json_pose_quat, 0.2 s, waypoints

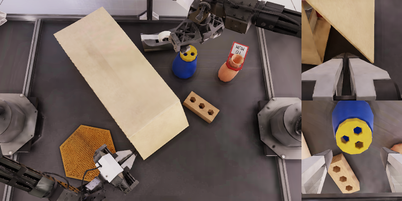R 213 -132 175, 6 2 -100, 49 -87 1, 60. L -87 40 42, 60 -63 -49, -72 -70 1, 0. Camera -148 -5 773, 30 0 -95, 1 -100 1
{"right": {"position": [0.213, -0.132, 0.175], "rotation": [0.001, -0.967, -0.253, -0.032], "gripper": 0.060}, "left": {"position": [-0.087, 0.040, 0.042], "rotation": [0.201, 0.796, -0.335, 0.463], "gripper": 0.000}}

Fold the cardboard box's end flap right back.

{"right": {"gripper": 0.061}, "left": {"position": [-0.086, 0.015, 0.051], "rotation": [0.198, 0.796, -0.335, 0.464]}}
